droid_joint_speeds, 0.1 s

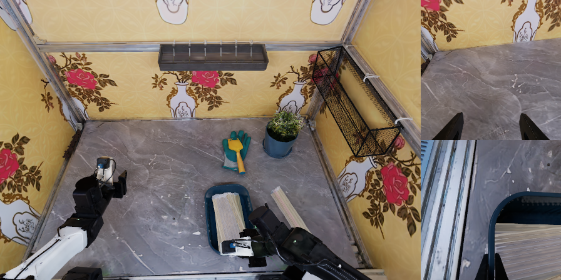R joints 44 40 23 -43 -25 -47, 89 -127 80, 6 62 -78, 99 7 13, 5. L joints -5 62 20 21 -2 4, 344 279 152, 94 -5 -35, -8 -99 -7, 62. Camera -114 -39 882, 64 -2 -77, -3 -100 0

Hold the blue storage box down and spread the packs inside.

[1.12, 0.48, 0.03, 0.73, 1.21, 1.56, 1.00, -0.86, 0.55, 1.28, -1.53, -0.38, -0.18, 0.34]
